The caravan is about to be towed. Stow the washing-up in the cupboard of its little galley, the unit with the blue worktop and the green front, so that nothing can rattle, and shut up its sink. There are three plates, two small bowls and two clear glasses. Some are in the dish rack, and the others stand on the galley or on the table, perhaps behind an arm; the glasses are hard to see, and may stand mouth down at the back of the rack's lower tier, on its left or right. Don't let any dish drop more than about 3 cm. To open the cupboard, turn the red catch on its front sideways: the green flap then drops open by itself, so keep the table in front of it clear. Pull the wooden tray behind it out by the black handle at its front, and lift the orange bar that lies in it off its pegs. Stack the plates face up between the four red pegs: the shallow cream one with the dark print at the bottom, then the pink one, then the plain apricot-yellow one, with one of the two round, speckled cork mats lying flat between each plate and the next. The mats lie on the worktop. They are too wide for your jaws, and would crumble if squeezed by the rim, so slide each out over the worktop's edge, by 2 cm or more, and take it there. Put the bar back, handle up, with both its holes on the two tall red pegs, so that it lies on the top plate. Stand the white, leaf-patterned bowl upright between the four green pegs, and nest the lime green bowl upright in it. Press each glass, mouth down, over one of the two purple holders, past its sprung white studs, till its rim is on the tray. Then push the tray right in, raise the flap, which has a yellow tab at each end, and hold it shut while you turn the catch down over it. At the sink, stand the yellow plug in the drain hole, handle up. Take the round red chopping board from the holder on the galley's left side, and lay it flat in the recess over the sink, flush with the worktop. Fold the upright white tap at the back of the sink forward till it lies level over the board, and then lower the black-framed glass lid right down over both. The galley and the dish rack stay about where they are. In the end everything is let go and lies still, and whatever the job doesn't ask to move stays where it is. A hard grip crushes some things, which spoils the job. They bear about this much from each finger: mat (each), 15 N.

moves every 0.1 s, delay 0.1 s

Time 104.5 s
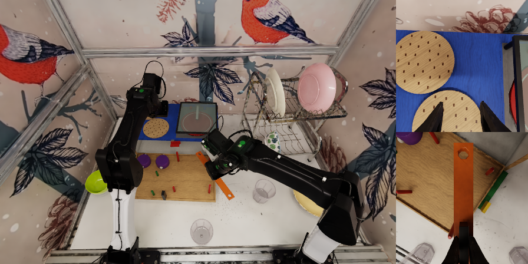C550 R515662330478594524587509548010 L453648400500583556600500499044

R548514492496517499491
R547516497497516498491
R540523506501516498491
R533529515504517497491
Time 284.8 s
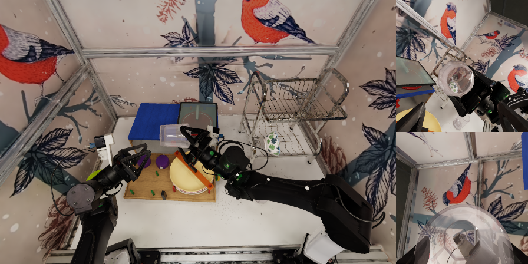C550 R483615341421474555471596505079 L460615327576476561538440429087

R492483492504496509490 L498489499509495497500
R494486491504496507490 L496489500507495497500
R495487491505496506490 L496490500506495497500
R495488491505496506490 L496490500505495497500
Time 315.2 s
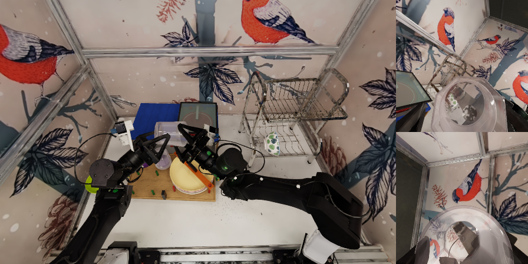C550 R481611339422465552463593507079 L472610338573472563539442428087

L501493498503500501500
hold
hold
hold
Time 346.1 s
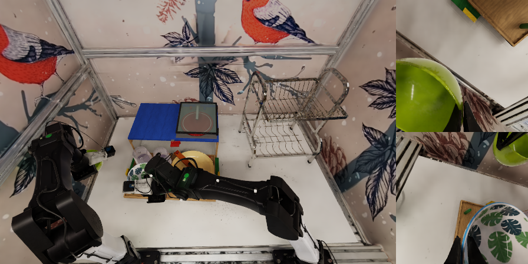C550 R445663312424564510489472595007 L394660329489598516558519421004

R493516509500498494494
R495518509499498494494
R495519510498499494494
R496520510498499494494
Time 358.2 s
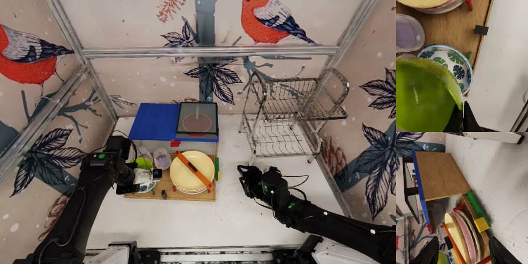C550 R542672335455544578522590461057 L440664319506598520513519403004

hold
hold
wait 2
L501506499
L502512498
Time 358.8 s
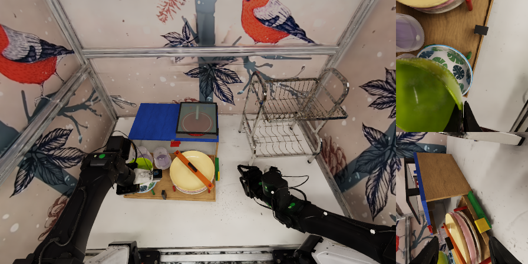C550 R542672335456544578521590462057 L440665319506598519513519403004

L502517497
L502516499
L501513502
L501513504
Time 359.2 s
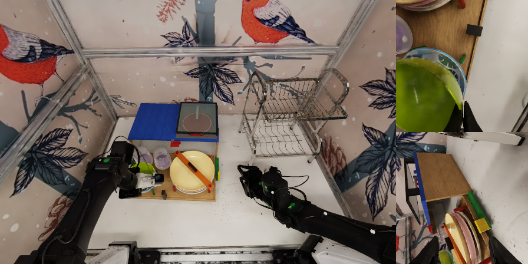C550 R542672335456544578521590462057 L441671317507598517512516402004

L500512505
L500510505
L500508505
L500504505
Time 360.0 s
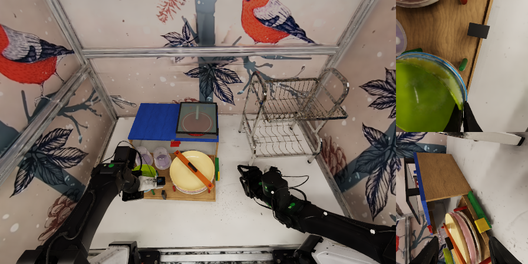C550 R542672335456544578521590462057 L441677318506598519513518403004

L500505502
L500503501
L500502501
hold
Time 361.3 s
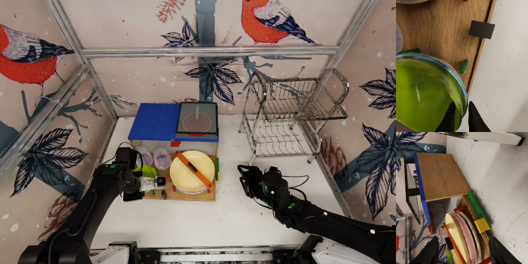C550 R542672335456544578521590462057 L441679319506598519514518403016

L500481495
L500472493
L501467491
L505468485501497498516
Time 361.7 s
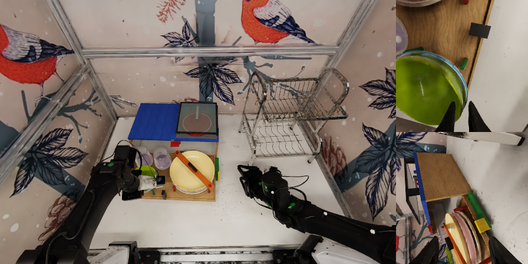C550 R542672335456544578521590462057 L441674318506598520514519403016

L509471480501494497516
L516480481502488494508
L522486485504483491500
L524492489505478489500
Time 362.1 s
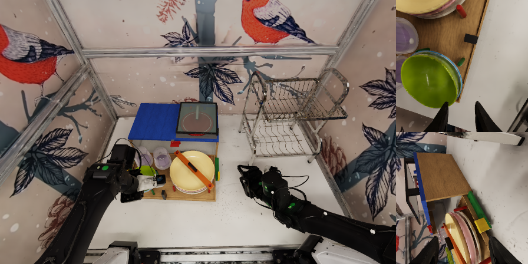C550 R542672335456544578521590462057 L446666314508596525521523405031

L523496489505475488500
L521498491505474488500
L519497495506473488500
L516496498507472488500
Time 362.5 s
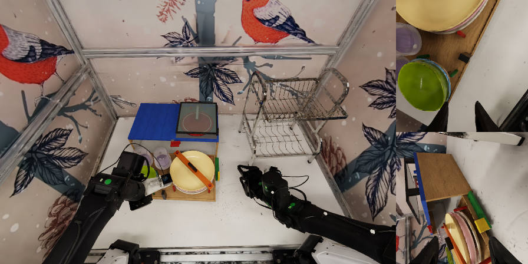C550 R542672335456544578521590462057 L453665310513594530539523411031

L514497499508471488500
L511497500509471488500
L509496502509471488500
L506498504510471487500
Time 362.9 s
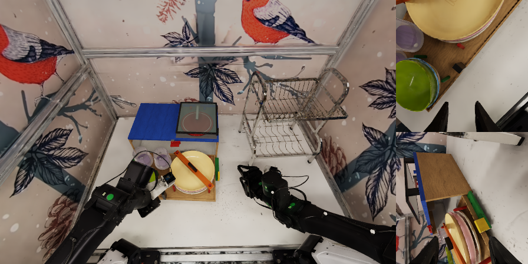C550 R542672335456544578521590462057 L458664307516591539560522423031

L506499506510471487500
L504502508510472487500
L504501510511472486500
L502503512512472486500
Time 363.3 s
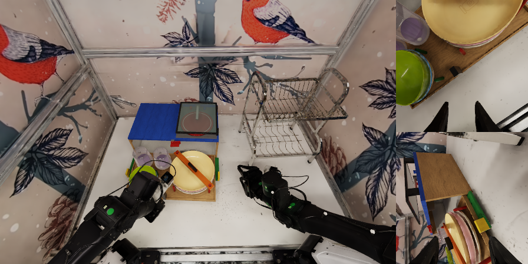C550 R542672335456544578521590462057 L461666306516586548579518441031

L502504513513473485500
L500508515514473485500
L499509516514474486500
L499504515512479488500
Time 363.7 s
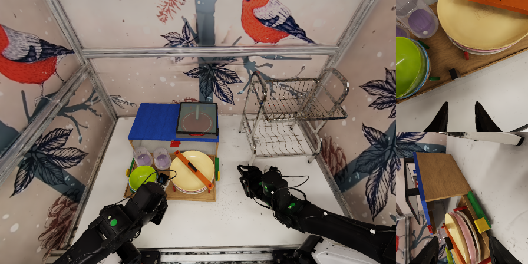C550 R542672335456544578521590462057 L462671306514581557591512461031

L498500515511483490500
L498498515511486492500
L498501513510489493500
L498502511509490495500
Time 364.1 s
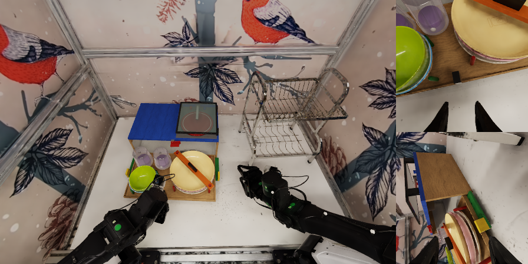C550 R542672335456544578521590462057 L462674308511576564597506477031

L498501510509491495500
L498500510509491495500
L497500510508492495500
L497498509507493496500
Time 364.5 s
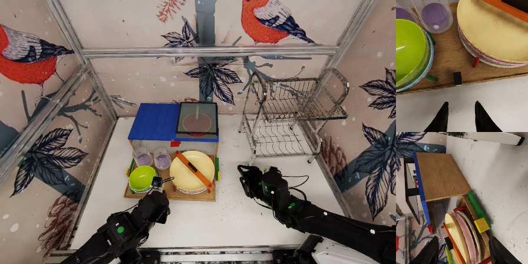C550 R542672335456544578521590462057 L461677308510574566598503482031

L498495509506495498500
L498494508506496499500
L498494507506497499500
L498495506505498500500
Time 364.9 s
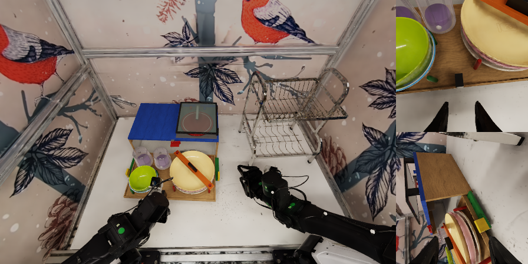C550 R542672335456544578521590462057 L461677309509573568599501486031

L499495506505498500500
L499496505504498500500
L499497504
L499499502
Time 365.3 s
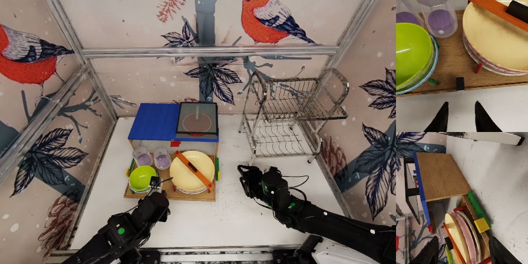C550 R542672335456544578521590462057 L461676310508570571599501487031

hold
hold
hold
hold
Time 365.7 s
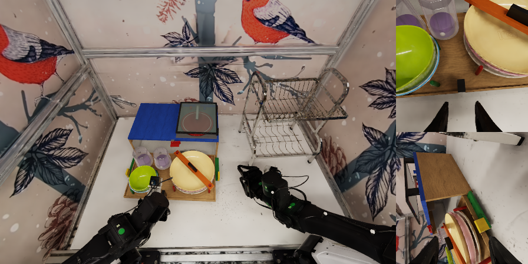C550 R542672335456544578521590462057 L461676311508569572599501488031

L501505504
L501510509
L502510508
L504510509
L508507509499504498500
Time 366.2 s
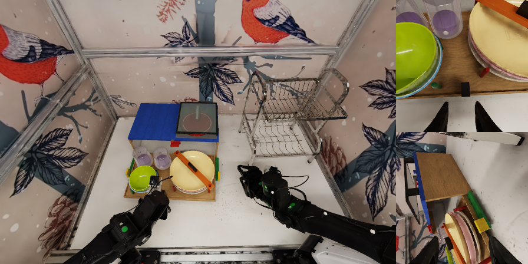C550 R542672335456544578521590462057 L460679313505569572600503491031

L508508509499504498500
L508507506499505498500
L509505506499505498500
L508504506500505498500
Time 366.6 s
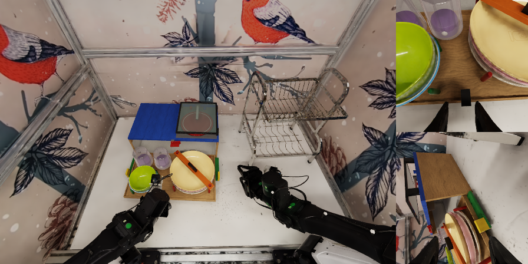C550 R542672335456544578521590462057 L460681315505569572600502491031

L508506507499504498500
L508507507499504498500
L508505506499504498500
L508503504500504498500
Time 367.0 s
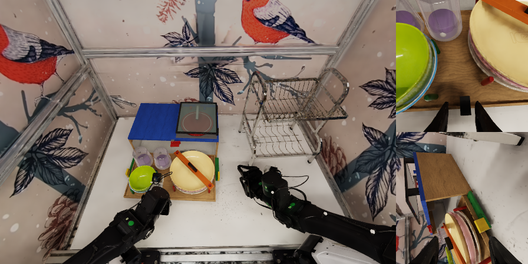C550 R542672335456544578521590462057 L460683317506569572600502491031

L507501502500504498500
L506501500499504498500
L506500500499504499500
L505501499499504499500
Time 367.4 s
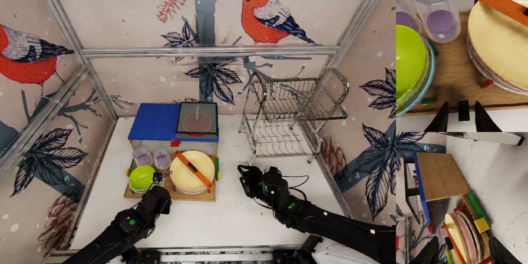C550 R542672335456544578521590462057 L461683318507569572599501490031

L504501499499503499500
L503500500
hold
hold
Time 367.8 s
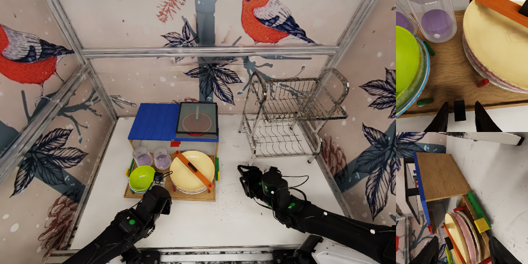C550 R542672335456544578521590462057 L462683318509569572599500487031

hold
hold
hold
L500500500500500500493
L500500500500500500493
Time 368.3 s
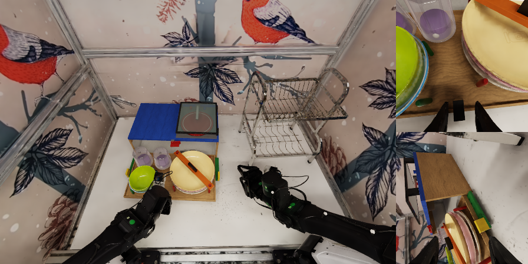C550 R542672335456544578521590462057 L462683318510569571599500487028

L500500500500500500486
L500500500500500500486
L500500500500500500488
L502500500500500500491
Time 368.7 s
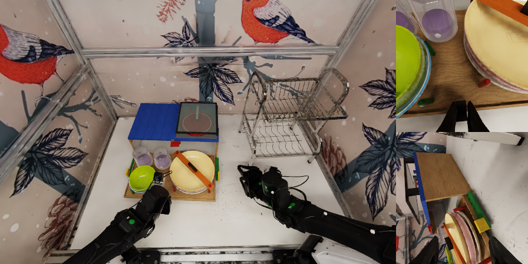C550 R542672335456544578521590462057 L462683318509569571599500488013

L501499500500500500495
L501499500500500500495
L501499512503500500495
L502499525505500500490
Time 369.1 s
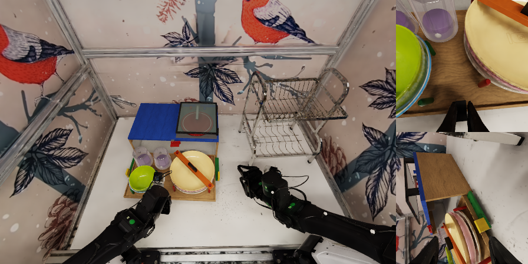C550 R542672335456544578521590462057 L462683318509569572599500488013

L503499536508501499490
L504498540509503500490
L504498540510504501490
L504498539510505502490
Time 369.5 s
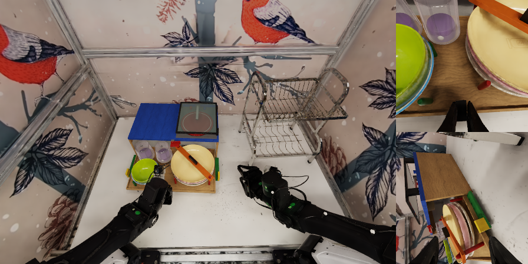C550 R542672335456544578521590462057 L462683328508564576600497492012

L504498540510505503490
L504498541510505503490
L504500540509506503490
L504500540509505503490
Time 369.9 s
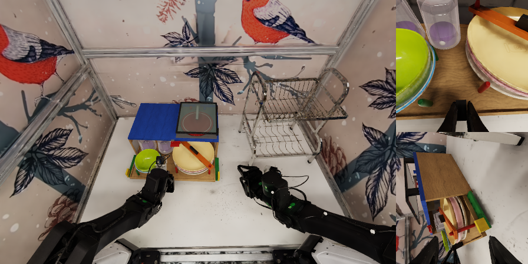C550 R542672335456544578521590462057 L463683344508555583600498492012

L503500541509505503490
L504499541509505503490
L504499541509505503490
L504499539509505503490
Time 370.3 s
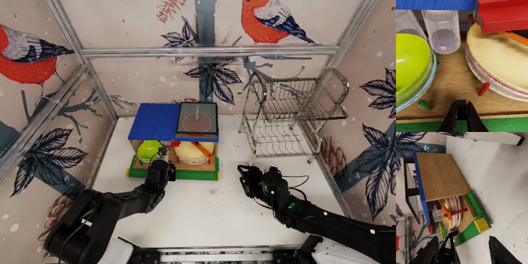C550 R542672335456544578521590462057 L463683355508548587600498492012

L503500527507505503490
L503500523504505503490
L503500521502505503490
L503500518501505503490
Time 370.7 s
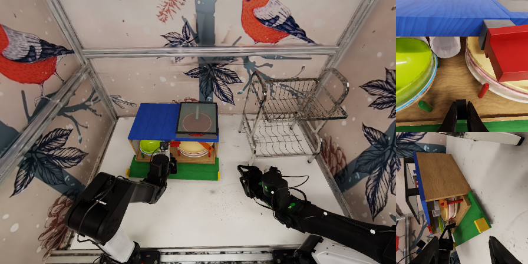C550 R542672335456544578521590462057 L464683365508542590600498492012

L503500518501505503490
L503500516500505503490
L503500517500505503490
L503501513500505503490
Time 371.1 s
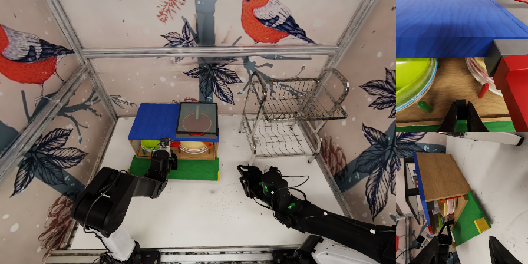C550 R542672335456544578521590462057 L464683369508541591600498492012

L503501511500505503490
L503500510500504503490
L503500512500504503490
L503500513500504503490
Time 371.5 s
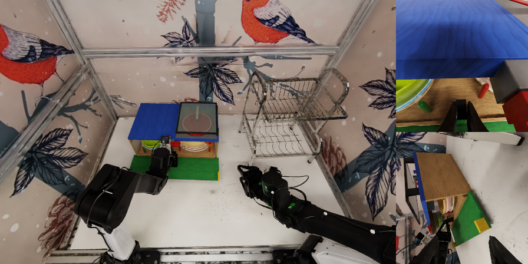C550 R542672335456544578521590462057 L464683372508541591600498492012

L503500513500504503490
L503500510500504503490
L503501507500504503490
L503501506500505503490
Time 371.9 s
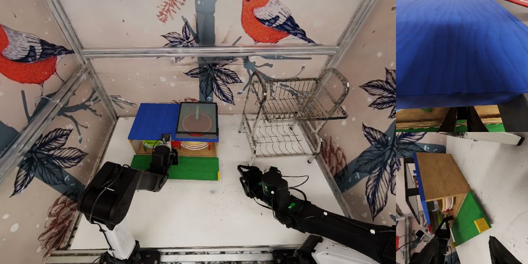C550 R542672335456544578521590462057 L464683374508541591600498492012

L503500506500505503490
L503500506500504503490
L503500506500504503490
L503500506500504503490
L503500506500504503490
L503500506500504503490
L503501506500505503490
L503500506500504503490
L503500506500504503490
L503500506500505503490
L503501506500504503490
L503500506500504503518
L503500506500504503518
L502500506500504503515
L501498504
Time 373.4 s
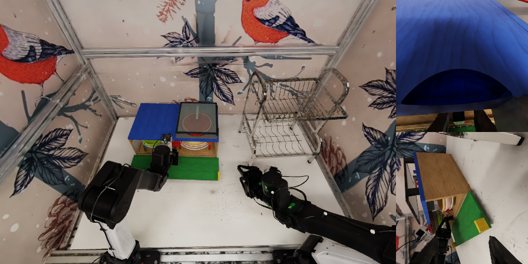C550 R542672335456544578521590462057 L465684375511542590599500488029

L500497504
L500499502
L499498486
L498497471
